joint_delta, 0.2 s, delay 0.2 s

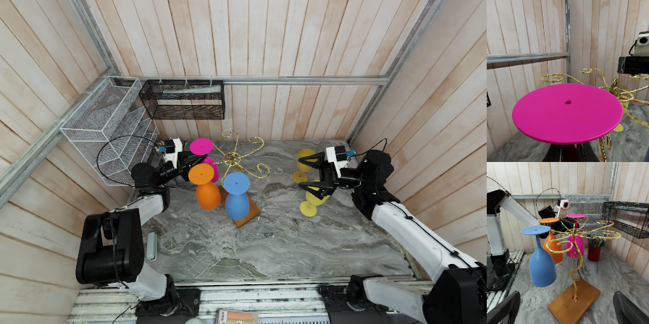R joints 4 73 47 23 -75 -1, 295 -125 328, 19 98 0, 98 -19 -2, 93. L joints 7 95 47 74 69 -24, 387 191 309, 43 -89 16, -90 -44 -2, 13. Camera -51 62 801, 63 -1 -77, -2 -100 0

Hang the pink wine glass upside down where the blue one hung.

R500500500500500500501 L501498501491499503494
